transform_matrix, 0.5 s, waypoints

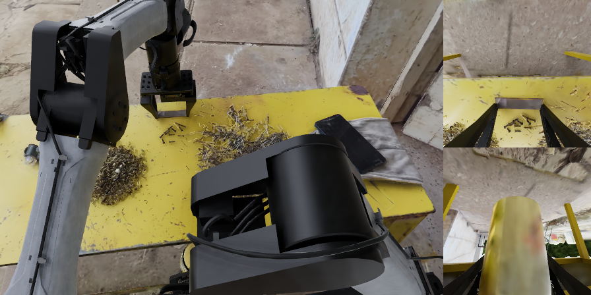R 146 22 -98, 70 12 -71, -18 98 -1, 83. L 455 46 14, -2 1 -100, -8 -100 0, 66. Camera -80 24 556, 61 -10 -79, -16 -99 0
right matrix: -0.693 -0.182 0.698 0.146 -0.136 0.983 0.122 0.022 -0.708 -0.011 -0.706 -0.098; gripper: 0.083
left matrix: 0.996 -0.084 -0.020 0.455 -0.084 -0.996 0.006 0.046 -0.020 -0.004 -1.000 0.014; gripper: 0.066

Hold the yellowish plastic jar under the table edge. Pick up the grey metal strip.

right matrix: -0.694 -0.183 0.696 0.146 -0.136 0.983 0.123 0.022 -0.707 -0.009 -0.707 -0.099; gripper: 0.069
left matrix: 0.996 -0.088 -0.035 0.425 -0.088 -0.996 0.010 0.044 -0.035 -0.006 -0.999 0.017; gripper: 0.054
